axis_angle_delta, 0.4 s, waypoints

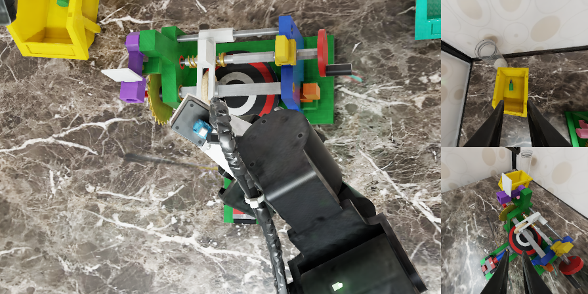R 351 -30 177, 46 68 -58, 83 -56 0, 22. L 549 267 205, 66 11 -74, -2 -99 -16, 36. Camera 299 -189 692, 7 32 -95, 3 -95 -32

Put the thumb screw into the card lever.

right position: 0.0 0.0 0.0; gripper: 2.2
left position: 0.3 2.8 -8.0; rotation: -0.05 0.99 -0.10 14.6; gripper: 3.6
